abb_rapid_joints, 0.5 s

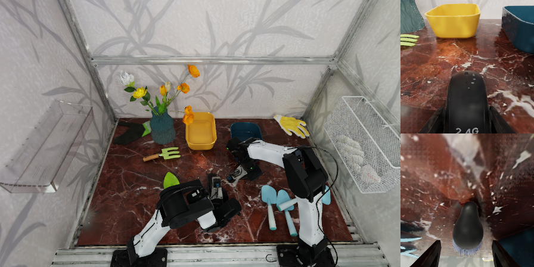R joints 34 120 83 -57 23 -82, 350 -173 36, 15 -37 -92, 92 39 -1, 61. L joints -67 124 44 37 -62 -39, 287 14 22, 95 4 -31, 4 -100 0, 51. Camera -155 98 900, 66 -3 -75, -2 -100 1
T_ROB_R: MoveAbsJ [34.1,119.6,82.8,-56.9,23.3,-81.6], vmax, fine, tool0;
T_ROB_R: g_MoveTo 60.7;
T_ROB_L: MoveAbsJ [-66.8,123.6,43.6,37.4,-62.4,-38.9], vmax, fine, tool0;
T_ROB_L: g_MoveTo 51.4;

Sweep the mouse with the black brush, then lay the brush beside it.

T_ROB_R: MoveAbsJ [34.2,122.3,82.8,-55.2,22.9,-80.5], vmax, fine, tool0;
T_ROB_R: g_MoveTo 60.6;
T_ROB_L: MoveAbsJ [-66.8,124.0,43.6,37.0,-61.9,-38.5], vmax, fine, tool0;
T_ROB_L: g_MoveTo 10.3;
